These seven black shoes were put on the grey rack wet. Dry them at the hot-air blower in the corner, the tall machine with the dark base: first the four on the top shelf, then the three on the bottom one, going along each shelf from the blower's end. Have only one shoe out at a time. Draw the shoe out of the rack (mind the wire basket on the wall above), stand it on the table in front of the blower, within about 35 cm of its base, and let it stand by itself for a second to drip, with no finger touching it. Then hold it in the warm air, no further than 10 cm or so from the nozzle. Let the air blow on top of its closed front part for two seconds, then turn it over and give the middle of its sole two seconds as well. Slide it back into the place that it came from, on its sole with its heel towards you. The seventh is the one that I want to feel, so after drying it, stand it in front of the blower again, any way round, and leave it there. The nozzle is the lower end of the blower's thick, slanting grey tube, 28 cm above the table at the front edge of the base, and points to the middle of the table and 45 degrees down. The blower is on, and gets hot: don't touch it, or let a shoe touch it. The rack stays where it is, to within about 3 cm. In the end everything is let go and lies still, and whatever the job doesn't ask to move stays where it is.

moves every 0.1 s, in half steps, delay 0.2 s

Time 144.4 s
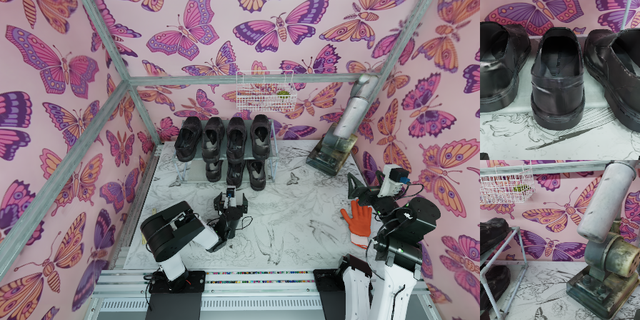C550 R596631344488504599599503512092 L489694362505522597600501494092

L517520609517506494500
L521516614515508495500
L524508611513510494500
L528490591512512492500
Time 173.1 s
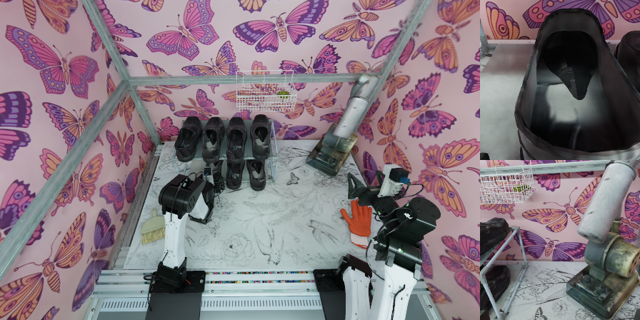C550 R596631344488504599599503512092 L461707398497520598600500503092

L514500515
L512502507499506498500
L512500506
L512498506
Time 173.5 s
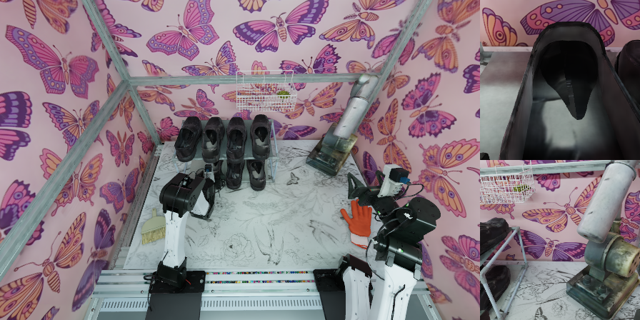C550 R596631344488504599599503512092 L461706402498519598600500502092

L512496506
L510496506
L507496506
L504498503
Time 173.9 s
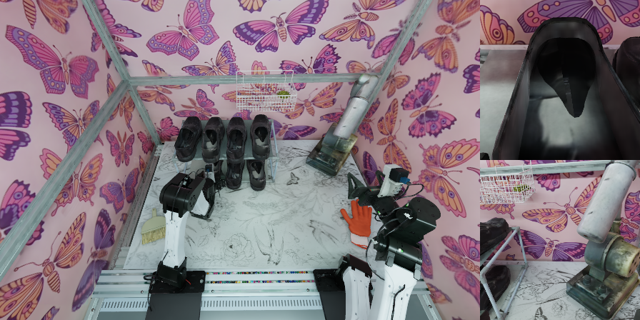C550 R596631344488504599599503512092 L462707402499519598600500501092

hold
hold
hold
hold
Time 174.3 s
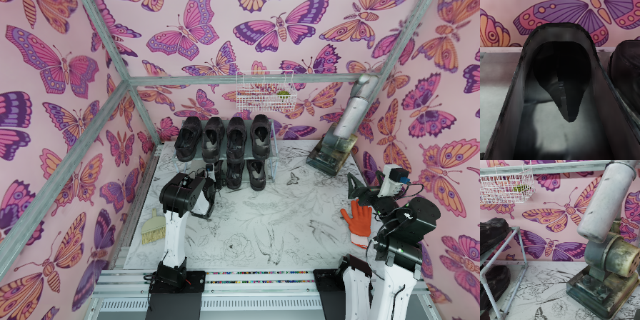C550 R596631344488504599599503512092 L463706402500519598600499500092

L500500500500500500460
L500500500500500500460
L500500500500500500460
L500502500500500500460
L498448501515494495460
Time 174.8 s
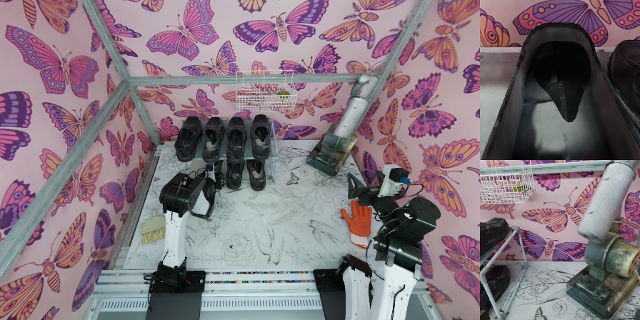C550 R596631344488504599599503512092 L463706402501519598600499499075

L497394499532490487490
L498402477527484487490
L494410454524478484490
L496414444520478486490
L498416445518478487490
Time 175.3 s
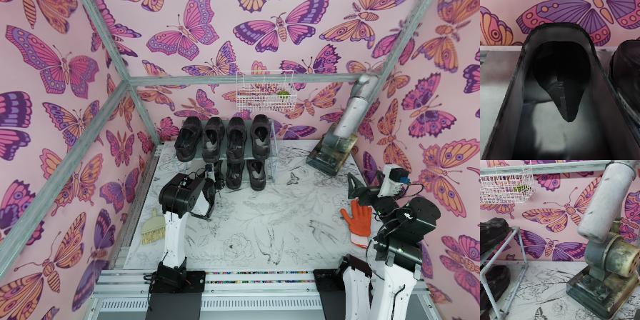C550 R596631344488504599599503512092 L462706400498520598600499502075

L495416452516478488490
L494414454516478488490
L492416455516478488490
L492418455515478490490
